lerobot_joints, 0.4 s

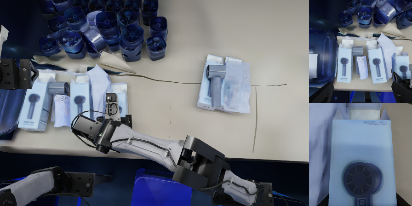R joints 72 134 108 -50 29 62, 232 142 36, 52 4 -85, 11 -99 2, 70. L joints 13 77 99 -84 6 10, 278 363 307, 47 2 -88, 3 -100 0, 92. Camera 53 -4 802, 31 2 -95, 5 -100 0
{"right_j1.pos": 71.8, "right_j2.pos": 134.0, "right_j3.pos": 108.2, "right_j4.pos": -49.9, "right_j5.pos": 29.4, "right_j6.pos": 61.6, "right_grip.pos": 76, "left_j1.pos": 13.4, "left_j2.pos": 77.2, "left_j3.pos": 99.1, "left_j4.pos": -83.8, "left_j5.pos": 6.1, "left_j6.pos": 10.4, "left_grip.pos": 100}

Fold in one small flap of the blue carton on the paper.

{"right_j1.pos": 69.3, "right_j2.pos": 120.3, "right_j3.pos": 94.0, "right_j4.pos": -46.3, "right_j5.pos": 27.4, "right_j6.pos": 54.0, "right_grip.pos": 72, "left_j1.pos": 12.6, "left_j2.pos": 73.3, "left_j3.pos": 91.2, "left_j4.pos": -79.0, "left_j5.pos": 13.4, "left_j6.pos": 17.9, "left_grip.pos": 100}
